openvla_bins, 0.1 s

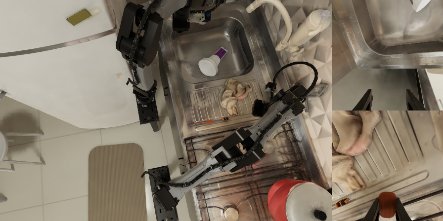R 397 4 864, 1 7 100, 96 26 -3, 24. L 56 -363 838, -2 0 100, 1 100 0, 49. Camera 940, 0 -24 -97

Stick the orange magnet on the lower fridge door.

128 128 128 128 127 128 51 128 128 128 128 128 128 135
